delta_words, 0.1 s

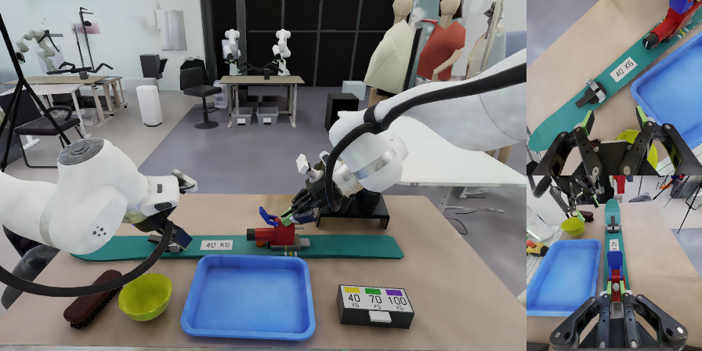R 65 481 650, -76 65 -1, -1 0 100, 14. L -220 479 565, 18 88 44, 84 10 -54, 82. Camera 590, 0 47 88, 100 0 0

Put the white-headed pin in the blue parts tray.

R up 2 away 1 tipaway 0 close 14
